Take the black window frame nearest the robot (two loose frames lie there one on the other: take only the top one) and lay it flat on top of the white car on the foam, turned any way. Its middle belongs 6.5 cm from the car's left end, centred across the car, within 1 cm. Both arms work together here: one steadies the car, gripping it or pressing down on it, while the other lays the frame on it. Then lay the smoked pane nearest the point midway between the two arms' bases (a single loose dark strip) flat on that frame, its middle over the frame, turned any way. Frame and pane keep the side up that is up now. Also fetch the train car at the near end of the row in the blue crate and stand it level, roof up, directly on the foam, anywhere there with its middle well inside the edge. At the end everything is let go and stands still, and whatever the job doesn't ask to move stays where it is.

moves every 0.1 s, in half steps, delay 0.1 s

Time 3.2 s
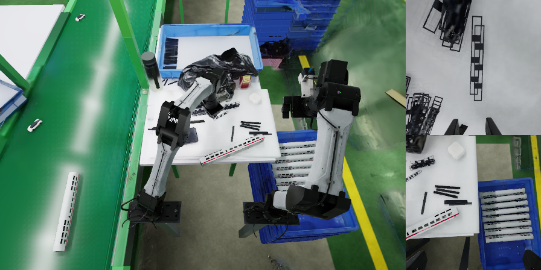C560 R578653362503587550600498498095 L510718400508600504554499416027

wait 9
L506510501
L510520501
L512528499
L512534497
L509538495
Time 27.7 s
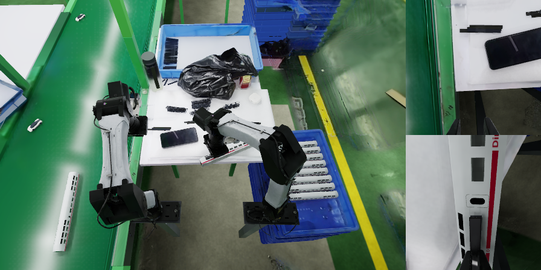C560 R512715350500600499540499408008 L441678356501596528600500498024

hold
hold
hold
hold
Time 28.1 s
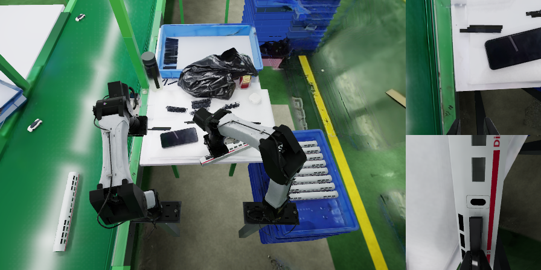C560 R512715350500600499540499408008 L441678356501596528600500498024

R502500498500502498514
R502500498500502498514
R502500498500500498509
hold
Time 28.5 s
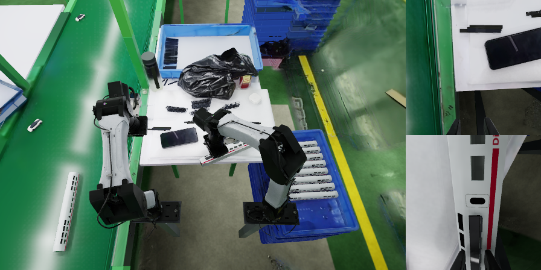C560 R511715350500600499540499408021 L441678356501596528600500498024

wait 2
R502490500
R502478500
R508446501
R512414505
R562416508504500502521
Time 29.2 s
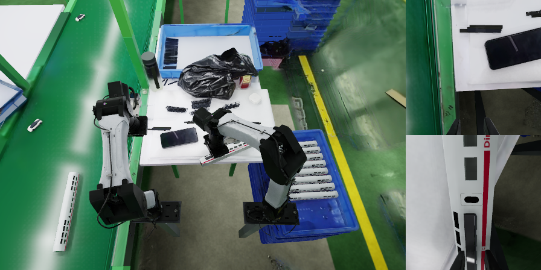C560 R512710349500600498540499408021 L441678356501596528600500498024

R616434505502502500521
R665466500496502496512
R677486497495496493500
R672500492494490495500
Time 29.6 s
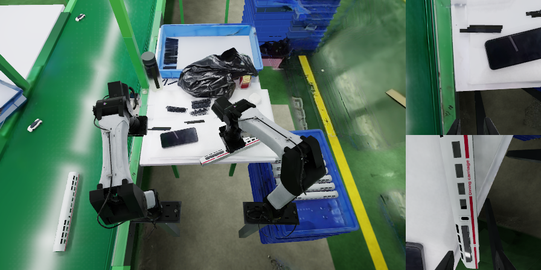C560 R533701351498600501534502406042 L441678356501596528600500498024

R666504492496486498500
R662508488498484498500
R658512485498482498500
R655520477498486500500
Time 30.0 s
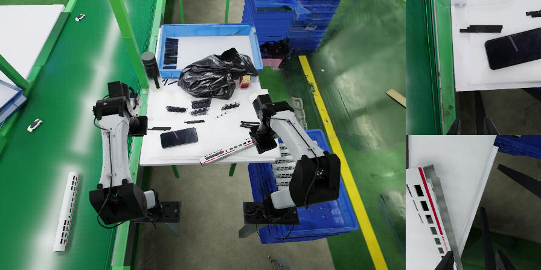C560 R561702349499600500530500405042 L441678356501596528600500498024

R655526475500492500500
R654532471502498500500
R653536473504500498500
R652542470506500499500
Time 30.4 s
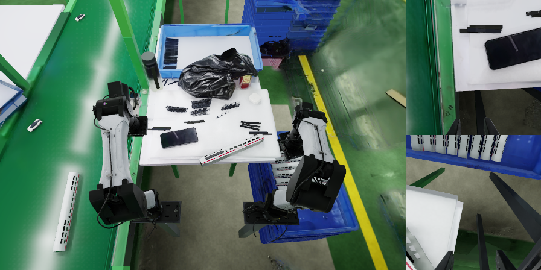C560 R587707342498600498521499402042 L441678356501596528600500498024

R654550469504502498500
R652558464502502498500
R654560467504504496500
R650572470505506494500
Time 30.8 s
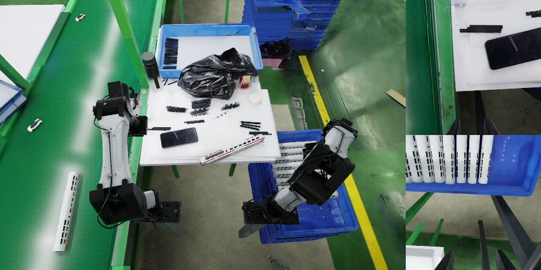C560 R610716334496600497511497401042 L441678356501596528600500498024

R653582477507508491500
R636602485507504489500
R620620489509500489500
R591636499509496489500
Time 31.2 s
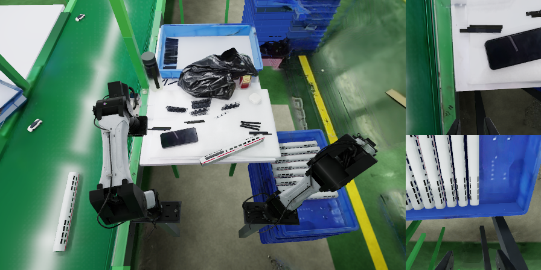C560 R627732327494600497503497400042 L441679356501596528600500498024

R572646503507494489500
R550654507507494489500
R537660508507496489500
R533652507507498487500
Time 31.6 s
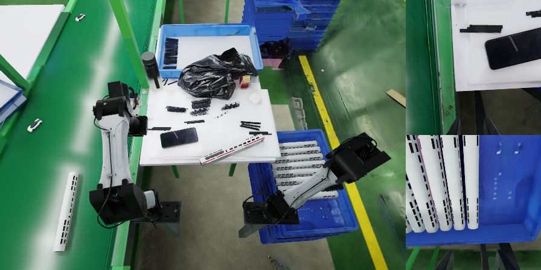C560 R632755327494600497505497400042 L441679356501596528600500498024

R533644507507500487500
R535620509507500487500
R533602507507500487500
R537570510507500487500
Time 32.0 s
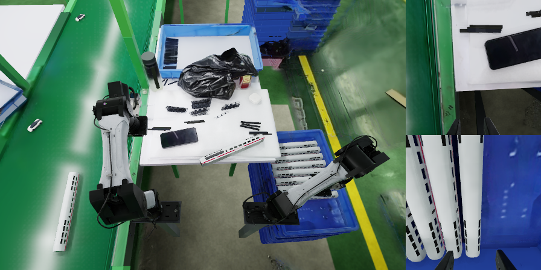C560 R631776326494600497505497400042 L441679356501596528600500498024

R537548510507500489500
R531528507507500491500
R522520504505500494500
R512518499
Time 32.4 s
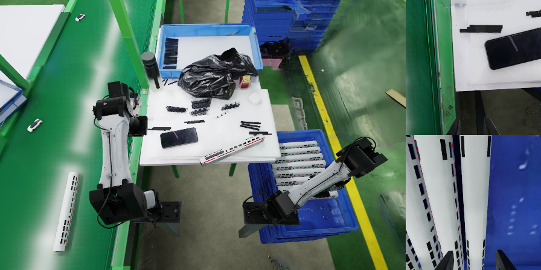C560 R635780327498600499505499400042 L441679356501596528600500498024

R508516497
R506516497
R506516497
R504514498
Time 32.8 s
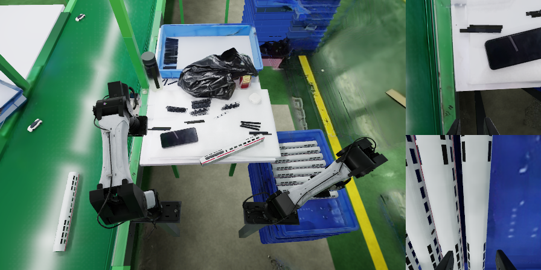C560 R635781327499600499505499400042 L441679356501596528600500498024

R504508500
R504502502
hold
hold
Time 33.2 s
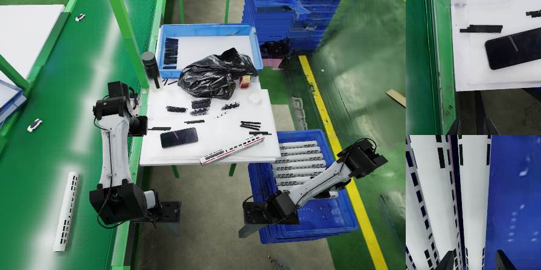C560 R636782327499600499505499400042 L441679356501596528600500498024

hold
hold
R500520498
R505538494500498500500
R505536494
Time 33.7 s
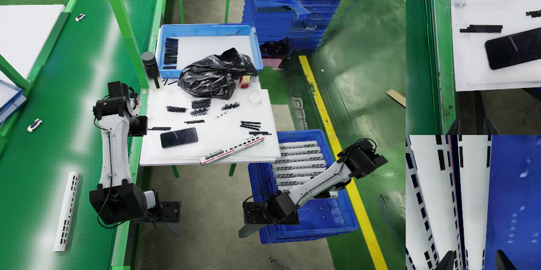C560 R636784327499600499506499400042 L441679356501596528600500498024

R503534494
R506528501
R510522505
R506522503
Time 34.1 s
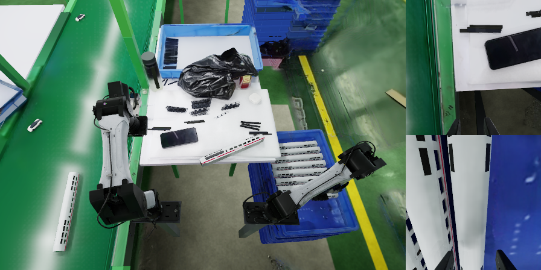C560 R637790326498600499506499400042 L441679356501596528600500498024

R502520500
R502520500
R500514500
R500512500
